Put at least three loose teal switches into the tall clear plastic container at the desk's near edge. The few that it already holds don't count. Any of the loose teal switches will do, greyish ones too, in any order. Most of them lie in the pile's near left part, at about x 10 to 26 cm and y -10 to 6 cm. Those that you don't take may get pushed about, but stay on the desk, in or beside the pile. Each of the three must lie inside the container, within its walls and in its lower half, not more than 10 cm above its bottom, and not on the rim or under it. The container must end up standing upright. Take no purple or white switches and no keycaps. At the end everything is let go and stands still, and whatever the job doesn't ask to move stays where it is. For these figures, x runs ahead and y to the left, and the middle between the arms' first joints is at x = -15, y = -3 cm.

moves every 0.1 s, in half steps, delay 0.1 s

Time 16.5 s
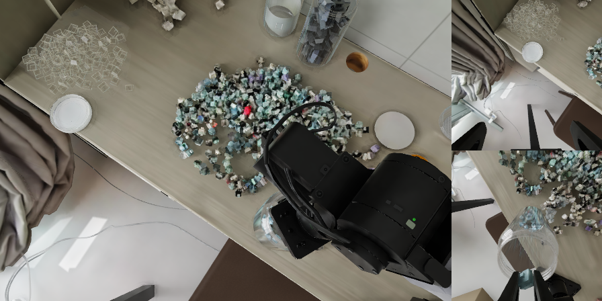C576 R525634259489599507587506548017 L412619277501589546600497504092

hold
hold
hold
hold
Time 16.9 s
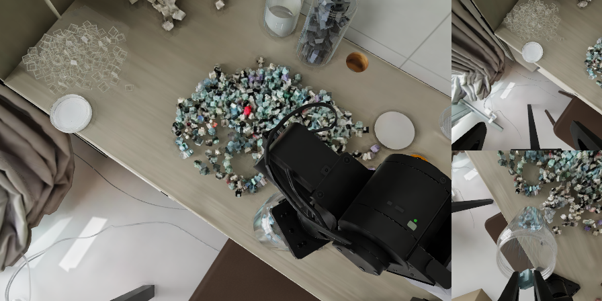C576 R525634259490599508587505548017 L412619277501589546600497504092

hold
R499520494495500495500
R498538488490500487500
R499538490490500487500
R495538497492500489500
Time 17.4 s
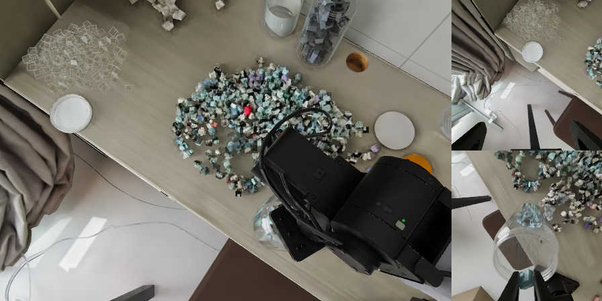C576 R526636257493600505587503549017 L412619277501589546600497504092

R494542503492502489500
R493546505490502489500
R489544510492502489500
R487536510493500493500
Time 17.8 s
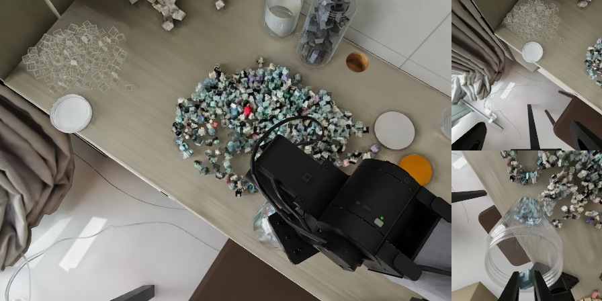C576 R527640256498600502588501548017 L412619277501589546600497504092

R489534510495500495500
R489532510
R489534510
R489534510
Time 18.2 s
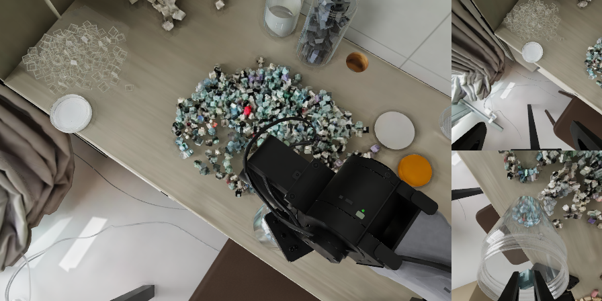C576 R527644256500600501588500548017 L412619277501589546600497504092

R489530510
R489522510498500500514
R489514510500500500512
R491512509498500500506
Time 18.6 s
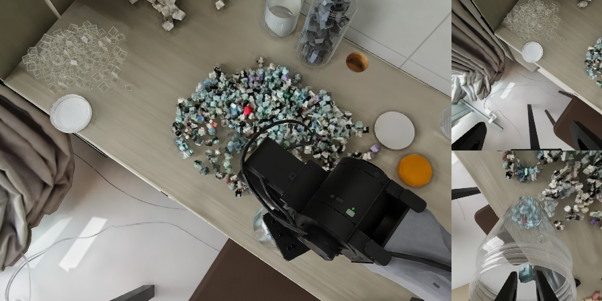C576 R527646256500600500588500548025 L412619277501589546600497504092

R491510507
R493510507
R493510505
R495510505
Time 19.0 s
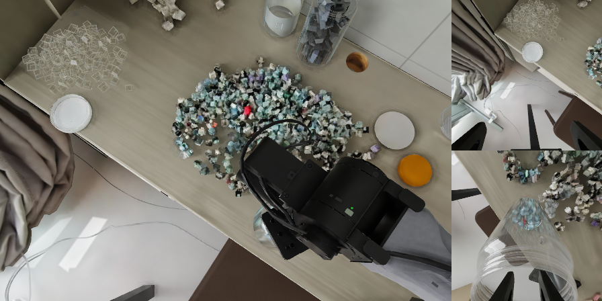C576 R526647256500600500588500548028 L412619277501589546600497504092

R494506503
R496502501
hold
hold
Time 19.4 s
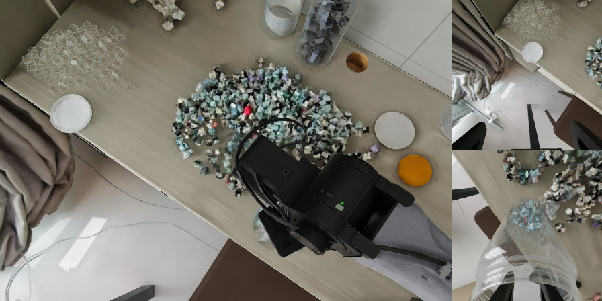C576 R526648257501600500588500548028 L412619277501589546600497504092

hold
R498464502510502513500
R496430503520504523500
R492390511527508534500
R487356518535510545500
R486364530530512538500
R491392534520514525500
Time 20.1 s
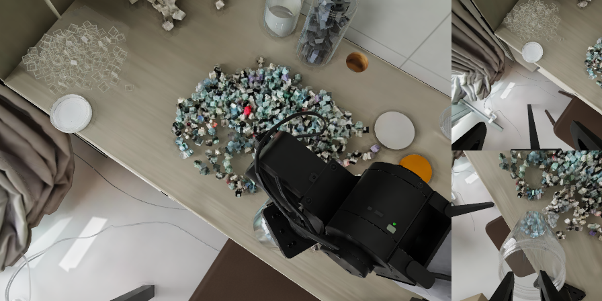C576 R522635260486598512588507547028 L412619277501589546600497504092

R484442553510514511500
R474484569502514502500
R464534586493514493500
R460556595490514489500
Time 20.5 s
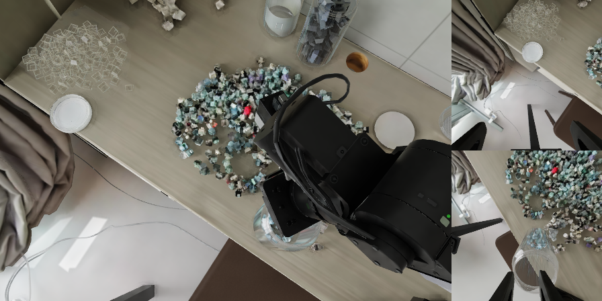C576 R518626269479596519590511543028 L412619277501589546600497504092

R458572595488514490500
R455578592488514490500
R460588583488514490500
R461594577488514490500
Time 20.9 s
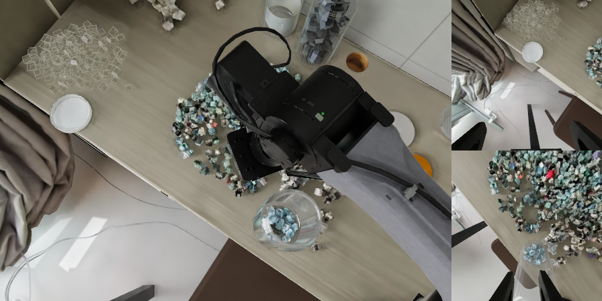C576 R511641283490599510593505536028 L412619277501589546600497504092

R469604565488516490500
R474610558488516490500
R481600545493516493500
R485588537498514498500
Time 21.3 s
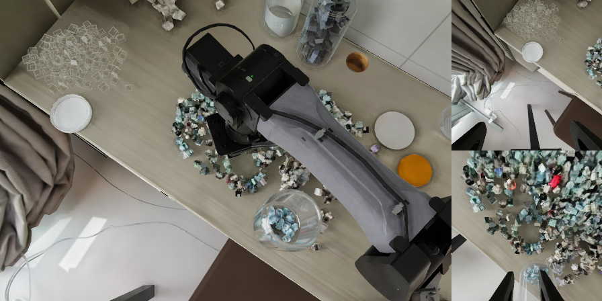C576 R506661292499600501595500531028 L412619277501589546600497504092

R490560526502512502500
R496550517502512502500
R498536512500510500500
R501530510498508498500
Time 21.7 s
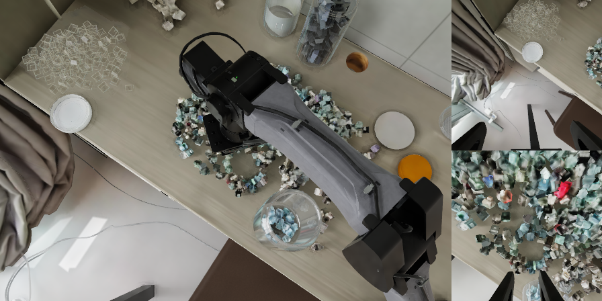C576 R505670295500600501596500528028 L412619277501589546600497504092

R503520508498508498500
R505514505498508498500
R505508505498506498500
R505508503498506498500
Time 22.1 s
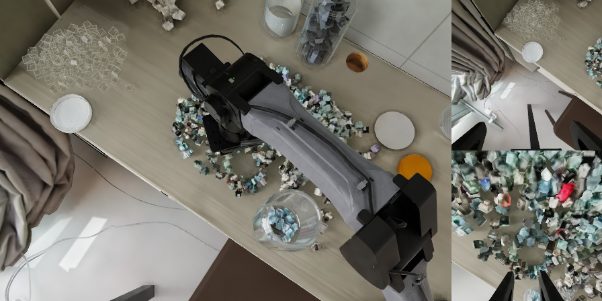C576 R505672295500600500596500527028 L412619277501589546600497504092

R505508503498506498500
R505506503
R503502504
hold
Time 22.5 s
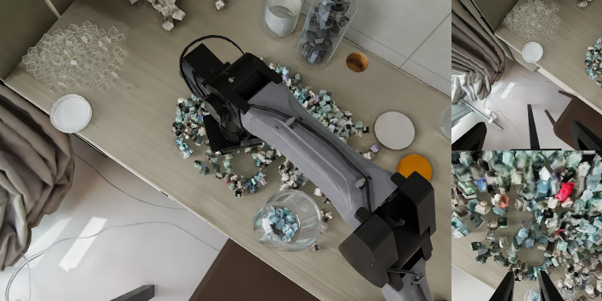C576 R505673296501600500597499526028 L412619277501589546600497504092

hold
R500496500
R500496500
hold
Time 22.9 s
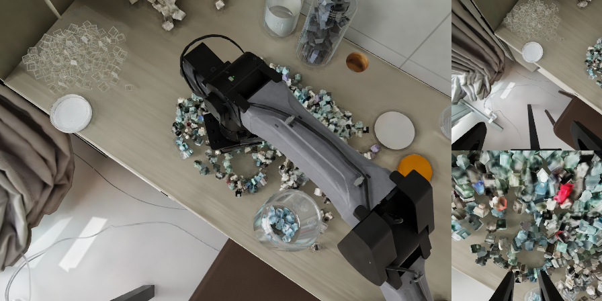C576 R505674296501600500597499524028 L412619277501589546600497504092

hold
R504500497
R503500495
R503500495
R503500495
hold
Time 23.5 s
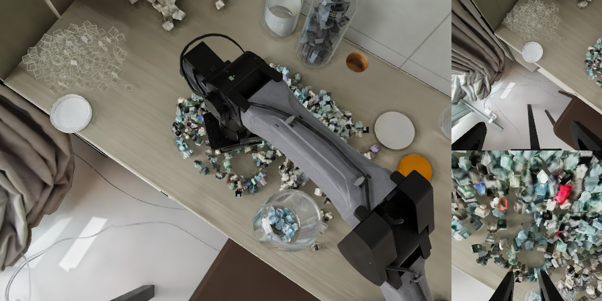C576 R505673296501600500597499524028 L412619277501589546600497504092

hold
hold
R504522497
R504538499
R504548499
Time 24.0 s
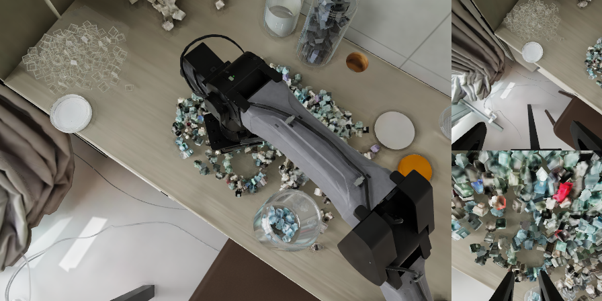C576 R506675295502600498597498524028 L412619277501589546600497504092

R497532509505498503500
R492526513507498507500
R490522514509498507500
R492522511507498505500
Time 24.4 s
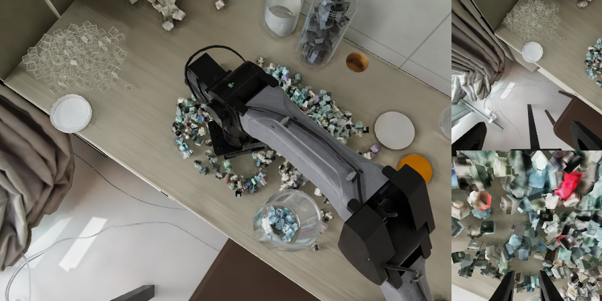C576 R507681295504600496597497524028 L412619277501589546600497504092

R490518512507498507500
R490516512507498507500
R491516509507498505500
R491514507507498505500
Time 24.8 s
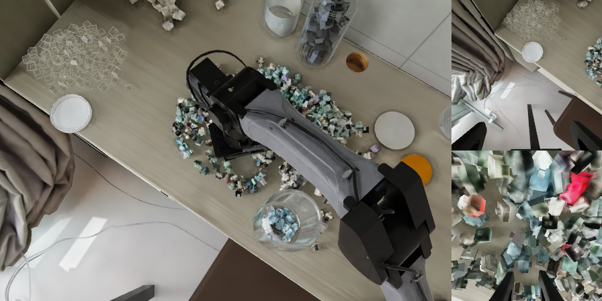C576 R507684295503600497597498524028 L412619277501589546600497504092

R491514509507498505500
R493512507505498503500
R491506507505498503500
R491504507505498503500
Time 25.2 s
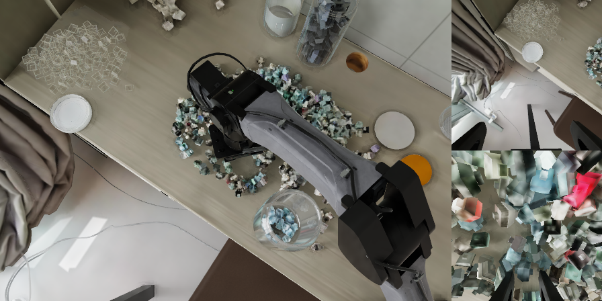C576 R507686295503600498597498524028 L412619277501589546600497504092

R493504507505498503500
R493502507505498503500
R493502507505498503500
R495502505
R496502503
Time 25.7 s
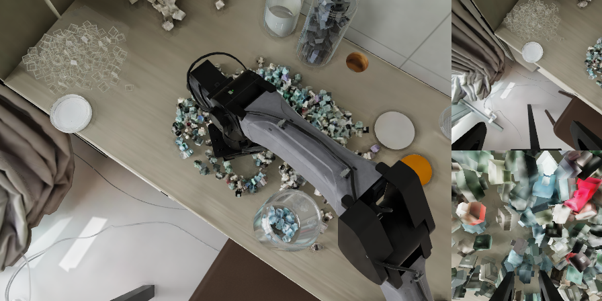C576 R506686296502600499597499524028 L412619277501589546600497504092

hold
hold
hold
hold
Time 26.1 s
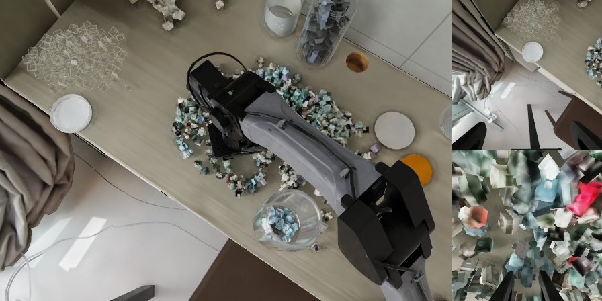C576 R506686296501600499597499524028 L412619277501589546600497504092

R500498498500498500495
R500498498500498500495
R500498498500498500495
R500498500500500500495
R500498500500500500495
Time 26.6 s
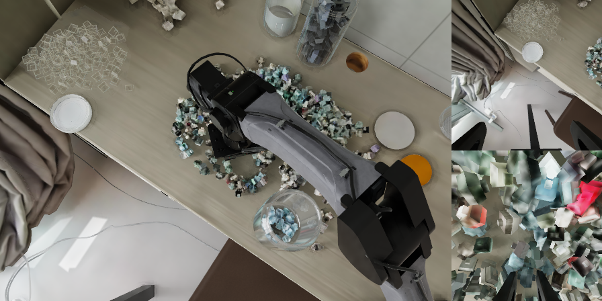C576 R506687296501600499597499524022 L412619277501589546600497504092

R500498500500500500495
R500498500500500500495
R500498500500500500495
R500498500500500500495
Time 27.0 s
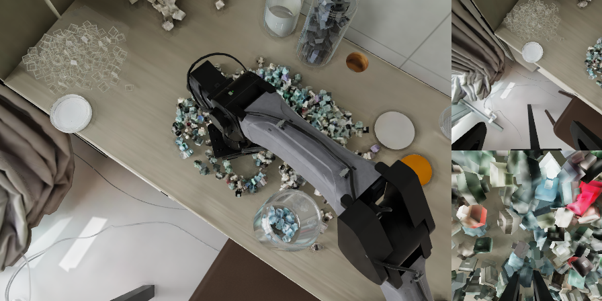C576 R506687296501600499597499524015 L412619277501589546600497504092

R500498500500500500495
R500498500500500500495
R500498500500500500495
R500498500500500500508
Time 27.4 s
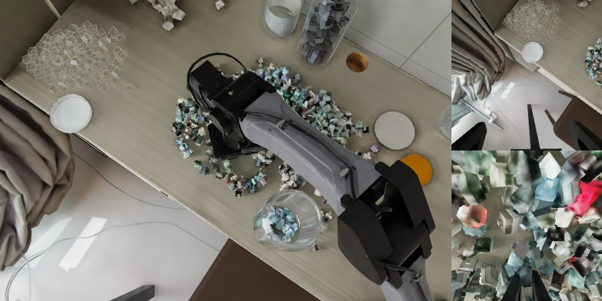C576 R506687296501600499597499524013 L412619277501589546600497504092

R500466500503500504500
R500434500505500505500
R500386498507500507500
R499340496509500509500
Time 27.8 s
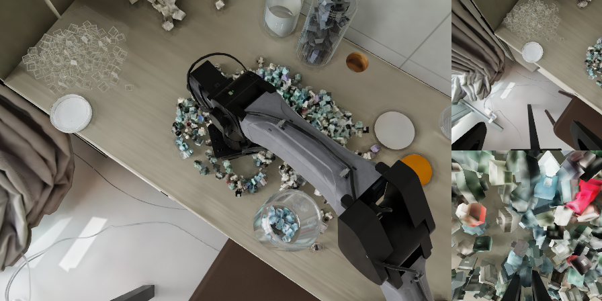C576 R506685296502600499597499524013 L412619277501589546600497504092

R501308492514500514500
R511302480517500516500
R523312464517500518500
R528322455519500521500
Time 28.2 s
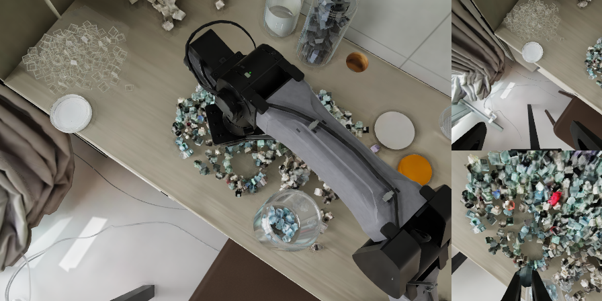C576 R505660297493599508597504524013 L412619277501589546600497504092

R531334441519500521500
R532338430520500523500
R538368413515500520500
R542398401509502517500
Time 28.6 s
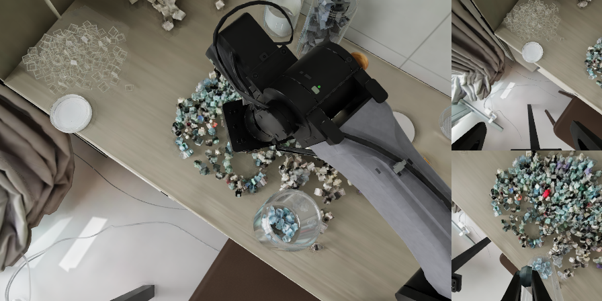C576 R510635290484597518596511526013 L412619277501589546600497504092

R555452380497504507500
R559494370490504500500
R555526380485506492500
R546532400484506490500
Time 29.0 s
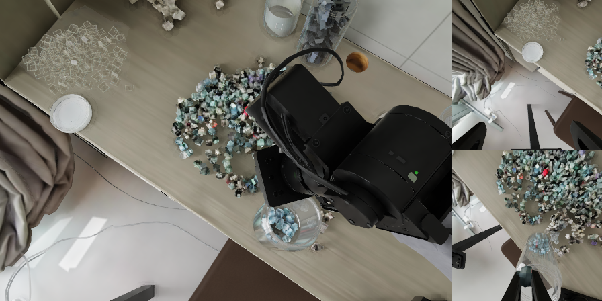C576 R519628271482597518595513528013 L412619277501589546600497504092

R532528432486508490500
R523524452486508490500
R518514469491508493500
R515506476493506495500
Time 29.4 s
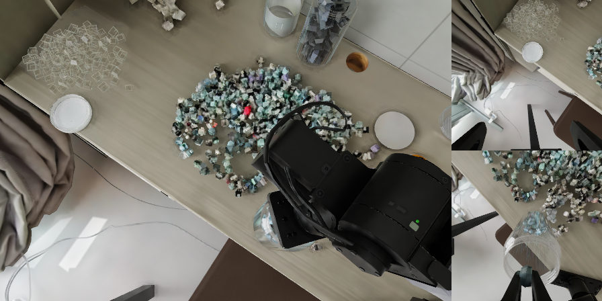C576 R524633260488599510596509527013 L412619277501589546600497504092

R511500480498506498500
R508496485
R508496487
R507494491
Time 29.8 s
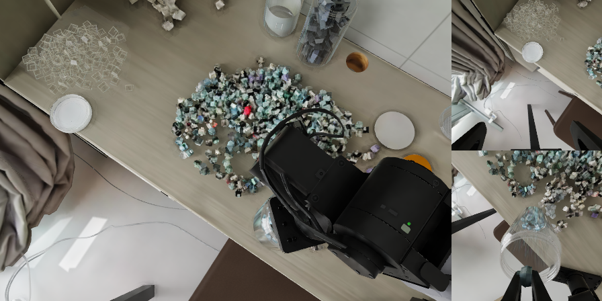C576 R525634258490599508596507526013 L412619277501589546600497504092

R507494491
R505494491
R505494491
R503496493
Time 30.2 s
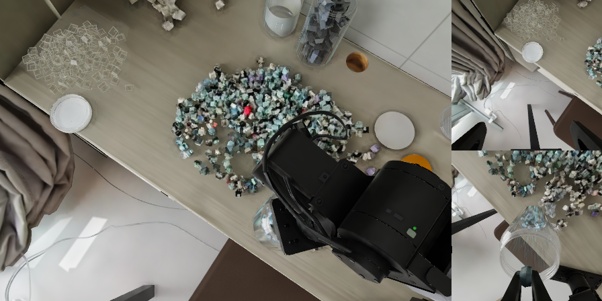C576 R525634258489599509596508525013 L412619277501589546600497504092

hold
hold
hold
hold
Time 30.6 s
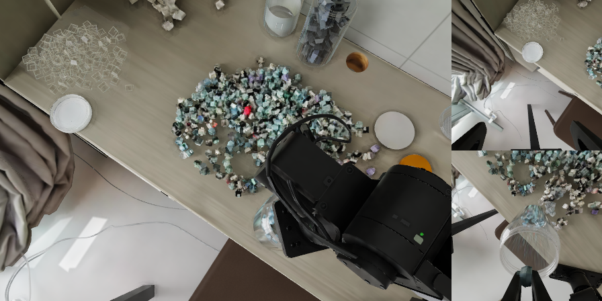C576 R525633257489599509597508524013 L412619277501589546600497504092

hold
R498524500493500491500
R498542500488500486500
R498544500488500486500
R496550503487500484500
R494548503490500485500
R493546505490500487500
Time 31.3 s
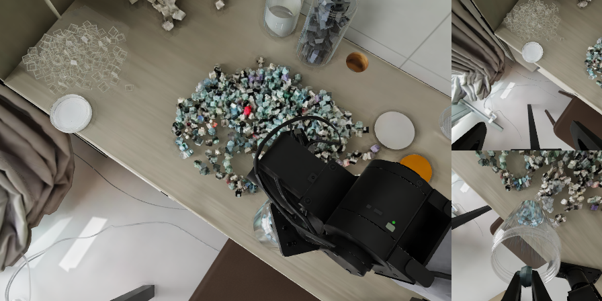C576 R526638256495600504597504524013 L412619277501589546600497504092

R491542507490500489500
R489534510493500493500
R489532510
R490532512
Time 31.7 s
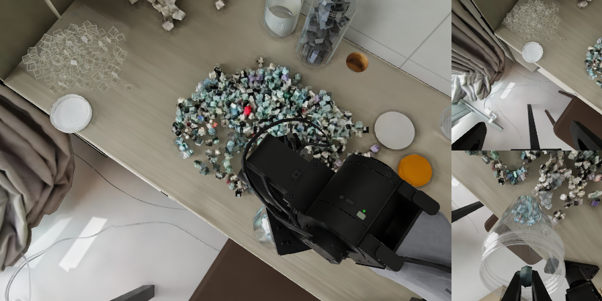C576 R527642255500600500597500524013 L412619277501589546600497504092

R488534512
R486532514
R486526514
R486518514502500502516
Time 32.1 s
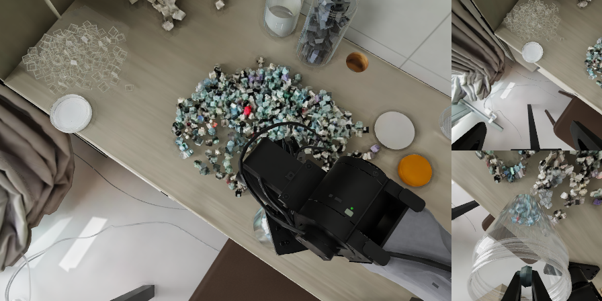C576 R527646255502600499597498524012 L412619277501589546600497504092

R488512514502500502516
R488510514502500502509
R490510512
R490510512
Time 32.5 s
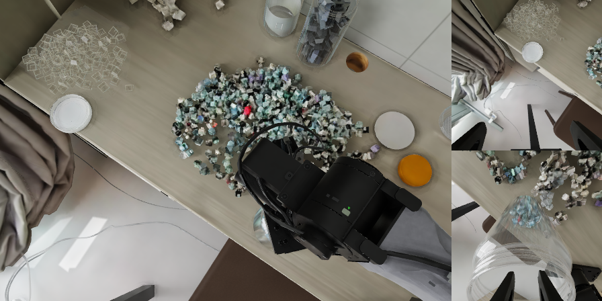C576 R527646256501600499597499524027 L412619277501589546600497504092

R491510509
R495508507
R497508505
R498506502
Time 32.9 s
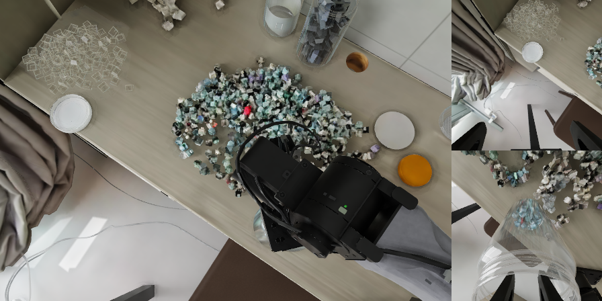C576 R525647256500600500597500524027 L412619277501589546600497504092

hold
hold
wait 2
R500466502510488511500
R498430502520478523500
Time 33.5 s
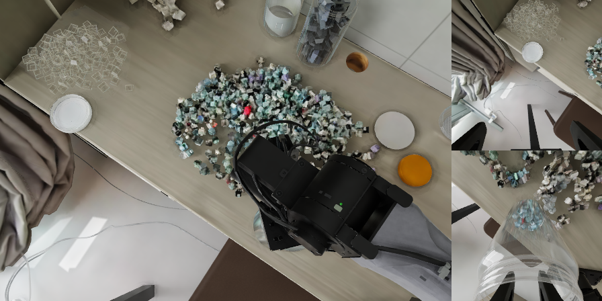C576 R525648257500600500597500524027 L412619277501589546600497504092

R494392511531466532500
R487360518540458540500
R479362534537458533500
R480386539529460520500
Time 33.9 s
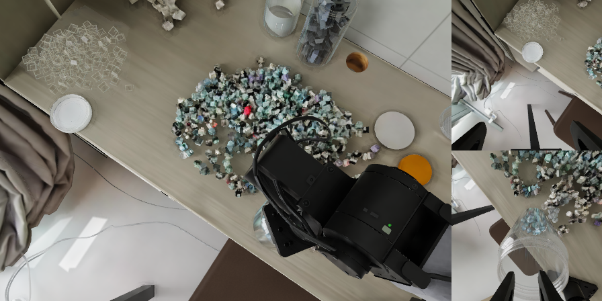C576 R523636259487599511592508538027 L412619277501589546600497504092

R475436560521460505500
R465480578513460492500
R455530594508454483500
R451552602505448479500
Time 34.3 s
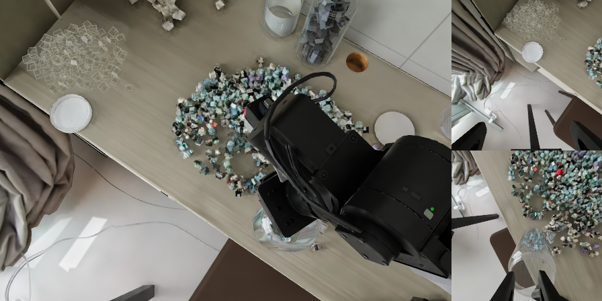C576 R517627269481597517583507555027 L412619277501589546600497504092

R452570598503442479500
R450574599501440482500
R453584590500438484500
R454592586500438486500
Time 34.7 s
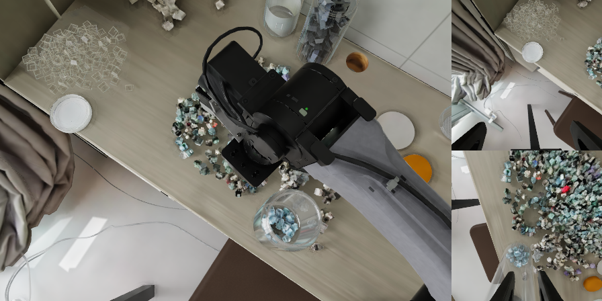C576 R509643284491599509567499574027 L412619277501589546600497504092

R464604572496438486500
R467610566494438489500
R476598552497444494500
R480586541500452498500
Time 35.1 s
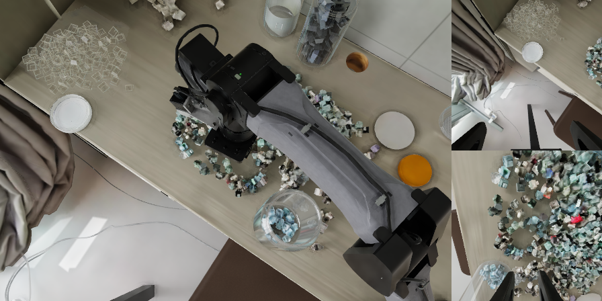C576 R504664294500600500544500590027 L412619277501589546600497504092

R486556528504462501500
R491546520502470502500
R494534515502480500500
R496526513500486500500
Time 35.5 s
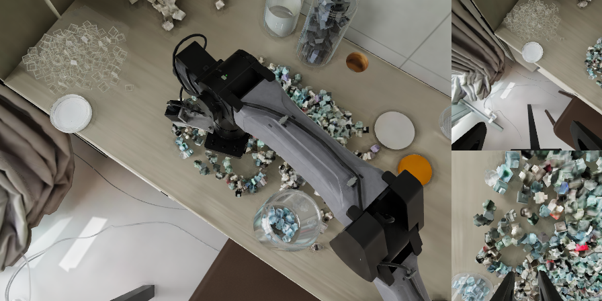C576 R502673297501600500527500596027 L412619277501589546600497504092

R500516510500492500500
R501510508
R503506506
R503506506
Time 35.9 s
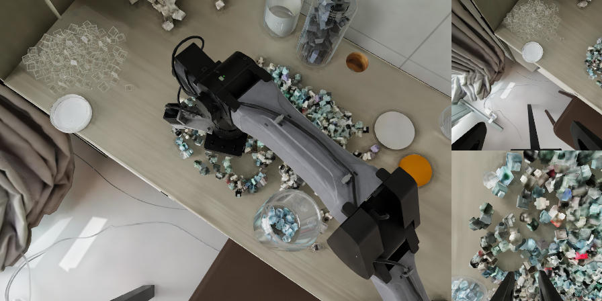C576 R501675298501600500523500597027 L412619277501589546600497504092

R503506506
R503506506
R503506506
R503504504
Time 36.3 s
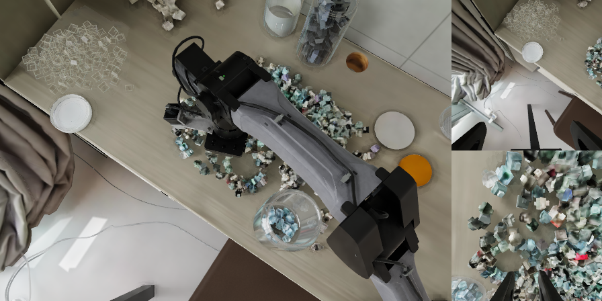C576 R501676298501600500523500597027 L412619277501589546600497504092

hold
hold
hold
hold
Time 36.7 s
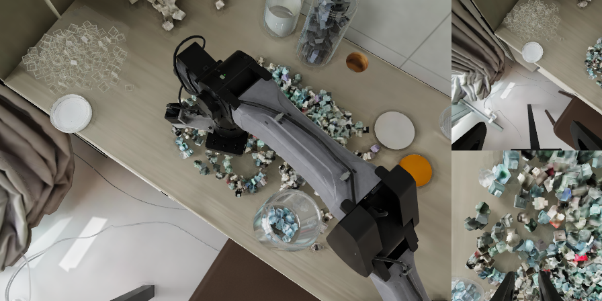C576 R502676298501600500522500597027 L412619277501589546600497504092

R500520502
R499536504
R501546504
R497534507
R497530507
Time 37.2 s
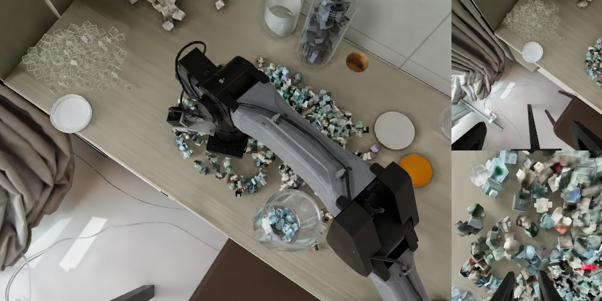C576 R502681298501600499522501597027 L412619277501589546600497504092

R495526507
R498526502
R498524502
R498522502
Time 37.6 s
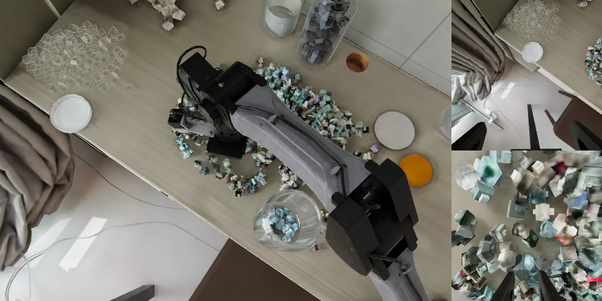C576 R502685299501600500522500597027 L412619277501589546600497504092

R498518502
R500520502
R500522500
R502518500
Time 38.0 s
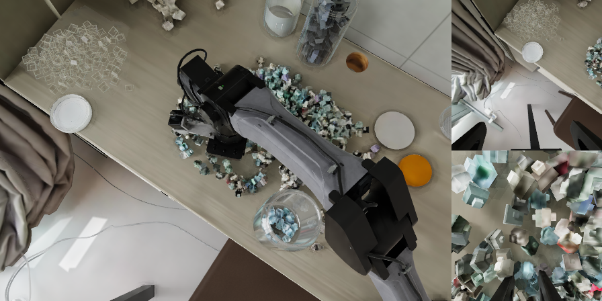C576 R501687299500600500522500597027 L412619277501589546600497504092

R500512500
R500506500
R502504498
R502504498
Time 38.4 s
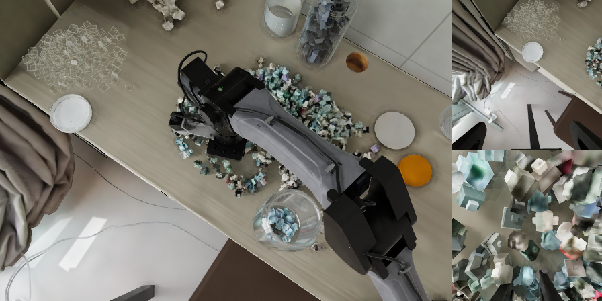C576 R501688299500600500522500597027 L412619277501589546600497504092

R502506498
hold
hold
R502502498500500498495
R500502500500500498495
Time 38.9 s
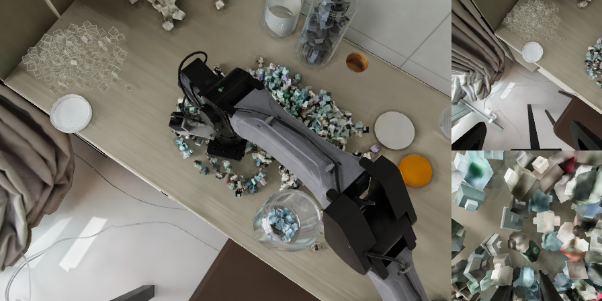C576 R501689299501600500522500597026 L412619277501589546600497504092

R500502500500500498495
R500500500500500500495
R500496500500500500495
R500494500500500500495
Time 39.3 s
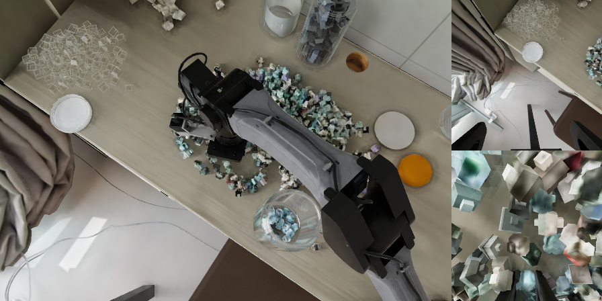C576 R502690299501600499522500597019 L412619277501589546600497504092

R500494500500500500495
R500494500500500500495
R500494500500500500495
R500494500500500500495
